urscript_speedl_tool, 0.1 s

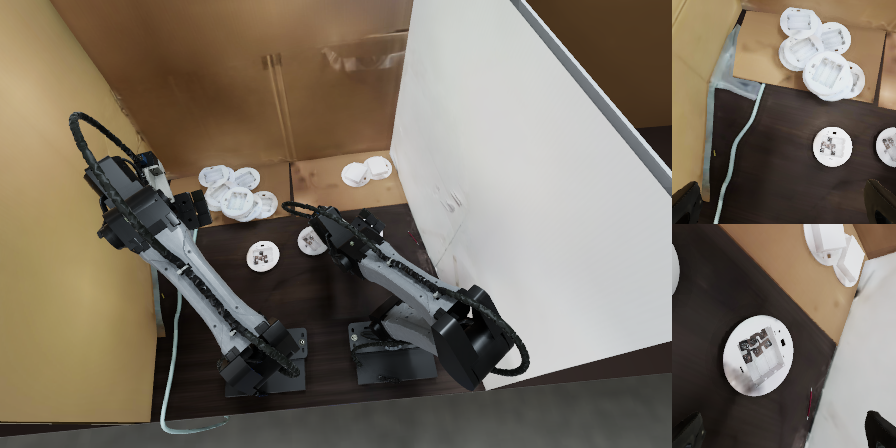R 40 809 419, 20 73 65, 59 -62 52, 93. L -321 609 357, -19 82 54, 94 0 34, 93. Camera 923, -2 88 48, 100 3 0

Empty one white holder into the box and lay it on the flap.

speedl(in_tool([-0.026, -0.064, 0.052, -0.20, -0.04, -0.44]), a=5) # right
rq_move(0) # right
speedl(in_tool([0.005, 0.003, -0.003, -0.01, 0.02, 0.00]), a=5) # left
rq_move(0) # left
